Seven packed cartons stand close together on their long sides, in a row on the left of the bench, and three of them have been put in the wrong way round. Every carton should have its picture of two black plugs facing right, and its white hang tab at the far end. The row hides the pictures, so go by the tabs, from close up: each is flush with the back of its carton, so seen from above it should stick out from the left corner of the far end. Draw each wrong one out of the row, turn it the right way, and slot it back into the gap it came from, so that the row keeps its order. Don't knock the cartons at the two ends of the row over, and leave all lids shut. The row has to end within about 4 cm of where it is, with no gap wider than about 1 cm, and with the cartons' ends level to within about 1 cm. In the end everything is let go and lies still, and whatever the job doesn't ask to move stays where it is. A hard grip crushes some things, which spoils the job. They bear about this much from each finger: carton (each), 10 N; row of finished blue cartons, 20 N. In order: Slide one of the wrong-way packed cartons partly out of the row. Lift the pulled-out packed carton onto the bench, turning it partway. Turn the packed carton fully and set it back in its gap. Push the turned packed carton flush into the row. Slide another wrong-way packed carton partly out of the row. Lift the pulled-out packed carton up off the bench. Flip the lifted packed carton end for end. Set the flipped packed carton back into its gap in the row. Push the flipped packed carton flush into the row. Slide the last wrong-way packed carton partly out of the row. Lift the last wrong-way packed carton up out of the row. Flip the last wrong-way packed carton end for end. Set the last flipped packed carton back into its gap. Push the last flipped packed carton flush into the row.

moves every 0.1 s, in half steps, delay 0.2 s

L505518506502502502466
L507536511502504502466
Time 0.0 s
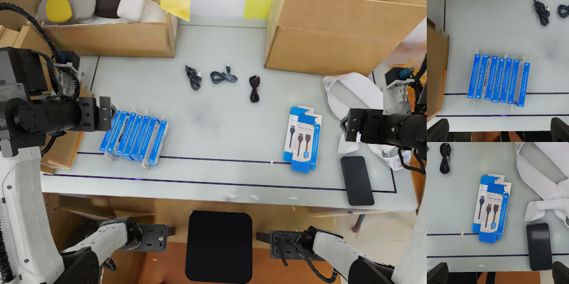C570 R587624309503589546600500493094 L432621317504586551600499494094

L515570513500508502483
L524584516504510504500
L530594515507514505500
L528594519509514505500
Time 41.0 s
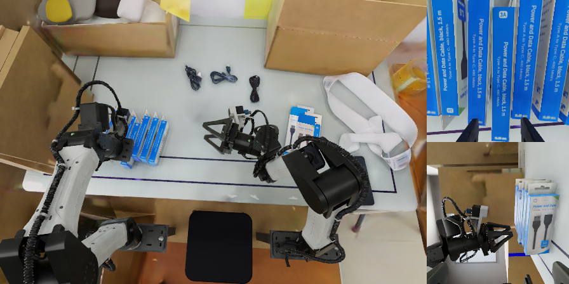C570 R493669323405502531501600498094 L430679310499596527598506481039

L501508494508506497500
L504506502504506498500
L504506502504504498500
L504506500
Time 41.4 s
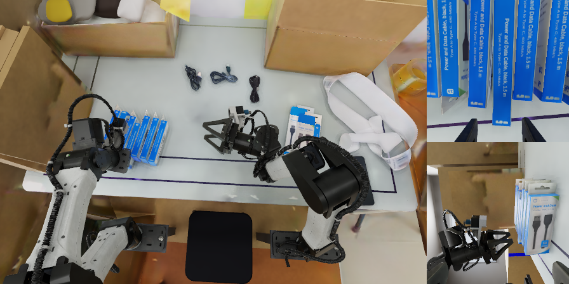C570 R493669323405502531501600498094 L429679306499595532598508481041

L504506500
L504504500
hold
hold
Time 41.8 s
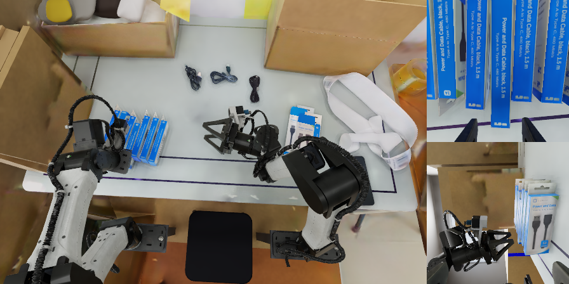C570 R493669323405502531501600498094 L430680305500595533598508480041

hold
hold
hold
L488496485498508496460
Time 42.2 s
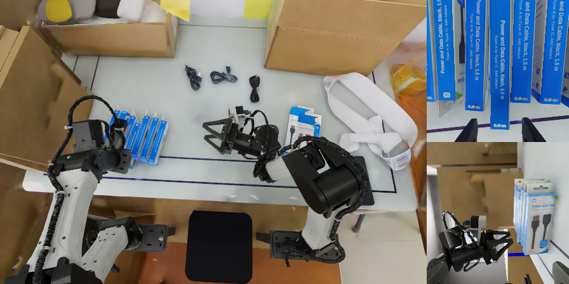C570 R493669322405502531502600498094 L430680306500594534597507479041

L477494472497514492460
L454492462497514488482
L447494455495516486500
L467512473495514490500
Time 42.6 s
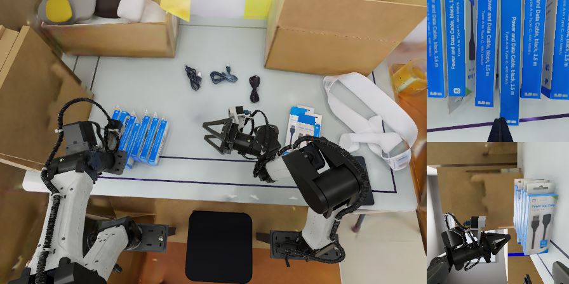C570 R493669322405502531502600498094 L425679305502594535598506479000

L492526497495512492500
L513540513495512494500
L514552517495508494500
L517546512495506494500
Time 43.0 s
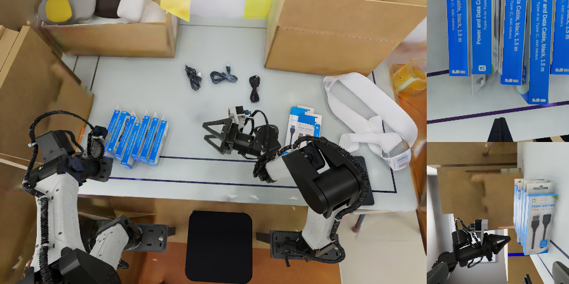C570 R493669322405502531502600498094 L418681301505594534598503478000

L515536511496504496500
L511520509
L511512505
L508510503
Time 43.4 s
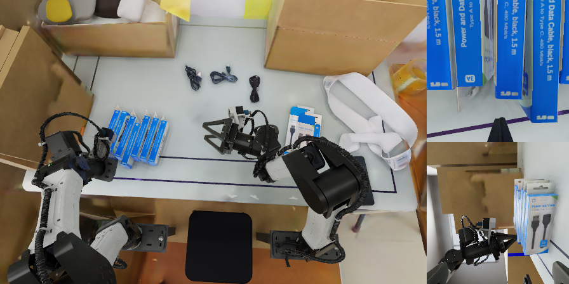C570 R493669322405502531502600498094 L419687302507594533597501475000

L510510499496500496500
L510510503495500494500
L513510507495500494500
L514508517496498496500
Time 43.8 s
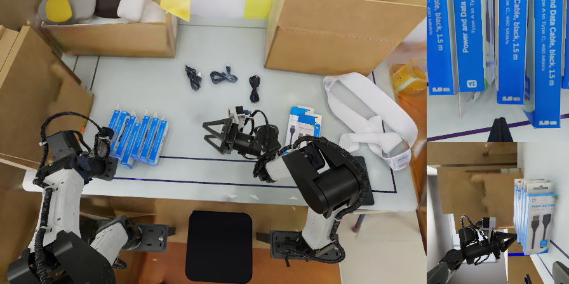C570 R493669322405502531502600498094 L419687303507594534597502475000

L513502527
L511500531
L504496536
L497490534
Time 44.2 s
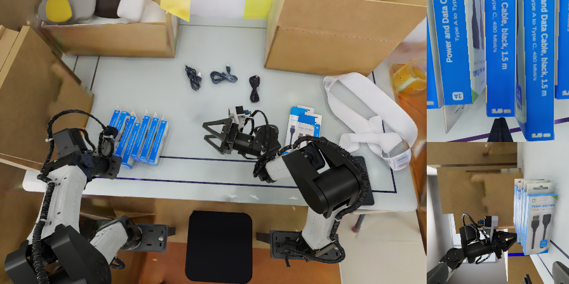C570 R493669322405502531502600498094 L422690304509594532596500473000

L495488531502496502500
L492488523
L492488519
L494488519
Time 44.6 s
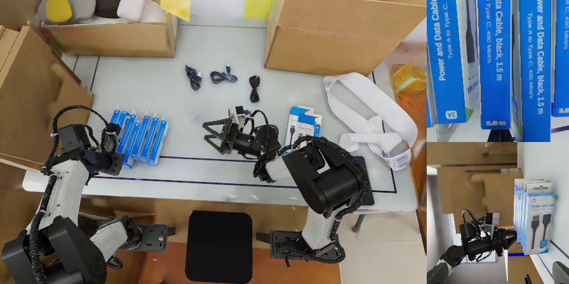C570 R493669322405502531502600498094 L423690306510594531596498474000

L494488517
L494490517
L495492513
L496496504
